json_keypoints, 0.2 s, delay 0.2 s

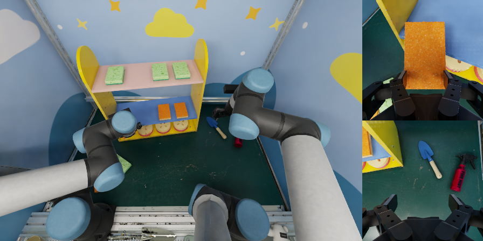R 380 -275 292, 31 1 -95, 0 -100 -1, 85. L 373 207 176, 42 29 -86, 55 -83 -1, 56. Camera -49 -58 800, 63 -1 -78, 0 -100 2
{"right": {"points": [342.3, -275.4, 406.2, 379.7, -222.3, 292.5, 379.7, -327.2, 291.9]}, "left": {"points": [322.0, 172.8, 279.3, 393.5, 175.7, 175.7, 351.7, 238.9, 176.4]}}

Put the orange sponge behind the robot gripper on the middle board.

{"right": {"points": [342.3, -275.3, 405.9, 379.7, -222.2, 292.2, 379.6, -327.2, 291.6]}, "left": {"points": [393.2, 207.2, 293.6, 448.2, 202.9, 185.6, 439.7, 237.3, 185.7]}}
